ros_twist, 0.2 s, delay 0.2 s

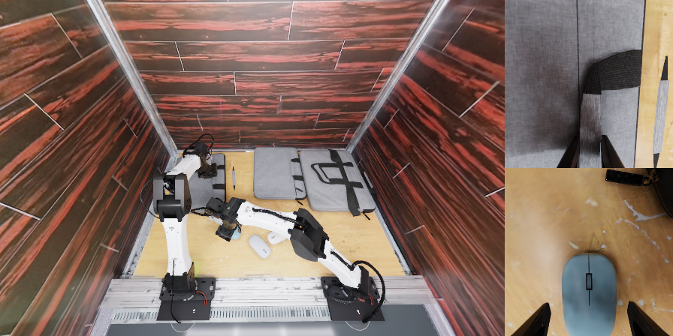R 216 171 39, 9 19 -98, 91 -41 0, 76. L 515 280 44, 31 -17 -93, 9 -97 20, 19. Camera -46 59 801, 63 0 -78, -1 -100 -1

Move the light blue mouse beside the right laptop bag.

right_twist: {linear: {x: -0.001, y: -0.001, z: -0.027}, angular: {x: 0.00, y: 0.00, z: 0.00}}
right_gripper: {position: 0.077}
left_twist: {linear: {x: 0.000, y: 0.000, z: 0.000}, angular: {x: 0.00, y: 0.00, z: 0.00}}
left_gripper: {position: 0.000}
